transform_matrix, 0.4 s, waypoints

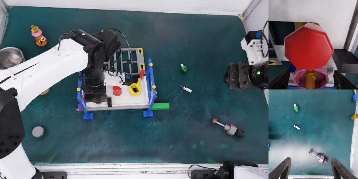R 271 -318 226, 40 0 -92, 0 -100 0, 76. L 290 110 98, 1 0 -100, -100 -4 -1, 75. Camera -14 21 724, 44 -5 -90, -2 -100 5
right matrix: 0.916 0.000 0.402 0.271 0.000 -1.000 0.000 -0.318 0.402 0.000 -0.916 0.226; gripper: 0.076
left matrix: 0.038 -0.999 0.014 0.290 -0.999 -0.038 -0.003 0.110 0.004 -0.014 -1.000 0.098; gripper: 0.075

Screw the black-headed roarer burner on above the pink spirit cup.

left matrix: 0.038 -0.999 0.020 0.293 -0.999 -0.038 -0.008 0.095 0.009 -0.020 -1.000 0.139; gripper: 0.076
